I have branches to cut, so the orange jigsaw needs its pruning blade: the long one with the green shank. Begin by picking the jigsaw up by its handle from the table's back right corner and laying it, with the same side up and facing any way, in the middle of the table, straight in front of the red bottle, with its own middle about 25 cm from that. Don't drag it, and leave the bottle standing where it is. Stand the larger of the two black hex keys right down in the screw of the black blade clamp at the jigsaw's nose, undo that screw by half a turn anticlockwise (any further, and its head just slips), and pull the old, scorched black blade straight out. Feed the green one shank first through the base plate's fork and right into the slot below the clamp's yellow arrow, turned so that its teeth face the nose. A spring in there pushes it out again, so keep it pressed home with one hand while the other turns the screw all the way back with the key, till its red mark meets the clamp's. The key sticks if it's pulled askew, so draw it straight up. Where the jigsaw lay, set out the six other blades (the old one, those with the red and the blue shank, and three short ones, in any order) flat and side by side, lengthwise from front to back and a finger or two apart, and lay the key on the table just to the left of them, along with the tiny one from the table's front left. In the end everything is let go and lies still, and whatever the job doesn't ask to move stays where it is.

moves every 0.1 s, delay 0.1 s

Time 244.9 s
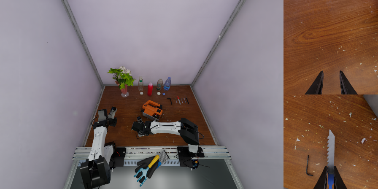C551 R503713319487594532592499540012 L443698337514582556597501475029

R526482518499501497490
R537470527499502498490
R548458538500503499490
R556454543500503499490
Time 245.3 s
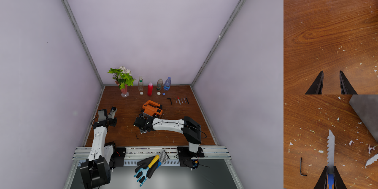C551 R509708325489594531593499537011 L443698337514582556597501475029

R563464546500503498490
R565474548499503497490
R566484549499503497490
R566490550499502497490
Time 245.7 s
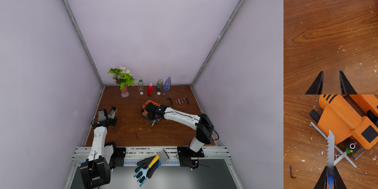C551 R528694344490594534596501527011 L443698337514582556597501475029

R565494551499502498490
R563496552500502499490
R561498554501502500490
R558501557501502500490
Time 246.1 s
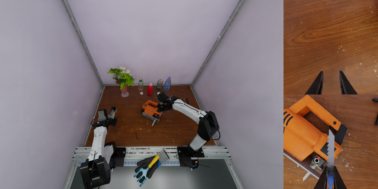C551 R551692362495594534599499516011 L443698337514582556597501475029

R556509559501502500490
R555516559501502500490
R550523555502501500490
R546525554503500501490
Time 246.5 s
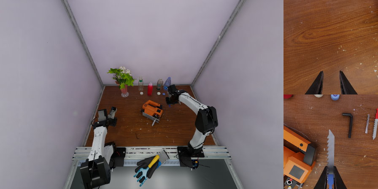C551 R572694381499594533600498507011 L443698337514582556597501475029

R539531550503499501490
R536535547504499501490
R532538542504499501490
R529538539504498501490
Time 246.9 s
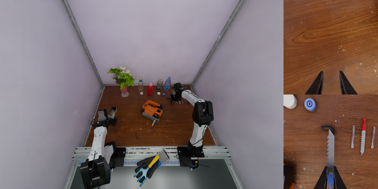C551 R587705394501594533600498502011 L443698337514582556597501475029

R523534534504498501490
R518531528504498501490
R509524519503498501490
R504520513503498501490
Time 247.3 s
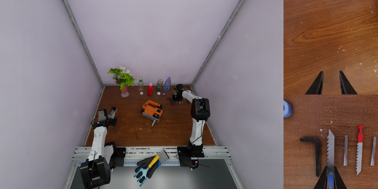C551 R595716402501595532600498501011 L443698337514582556597501475029

R501513509503498501490
R501511507
R501510504
R501511502
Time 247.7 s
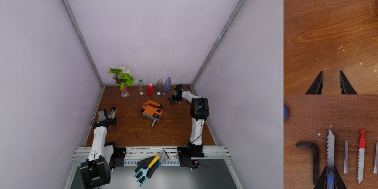C551 R595718404501594535600498502011 L443698337514582556597501475029

R501511500
R501512499
R501512499
R501512499
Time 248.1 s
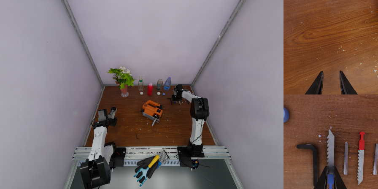C551 R595718405501593536600499502011 L443698337514582556597501475029

R501511498
R502509498
R501504499
hold
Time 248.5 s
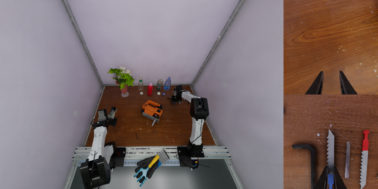C551 R595721404500594535600499503011 L443698337514582556597501475029

hold
hold
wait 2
R500500499499501500514
R500500499499501500514
